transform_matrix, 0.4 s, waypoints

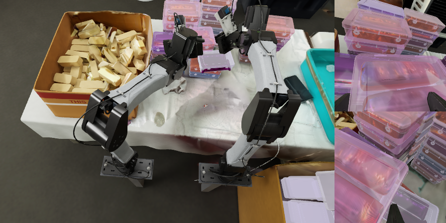R 468 -124 269, 64 50 -59, 64 -77 4, 0. L 435 0 282, 93 -12 -36, -3 -97 24, 92. Camera -164 32 839, 46 2 -89, 7 -100 1
right matrix: 0.429 0.638 0.639 0.468 0.401 -0.768 0.499 -0.124 0.809 0.042 -0.586 0.269; gripper: 0.000
left matrix: 0.374 -0.032 0.927 0.435 0.215 -0.969 -0.120 0.000 0.902 0.244 -0.355 0.282; gripper: 0.092

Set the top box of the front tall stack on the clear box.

right matrix: 0.285 0.762 0.581 0.448 0.395 -0.646 0.653 -0.184 0.873 0.044 -0.485 0.270
left matrix: 0.365 -0.025 0.931 0.418 0.264 -0.956 -0.129 -0.112 0.893 0.293 -0.342 0.276
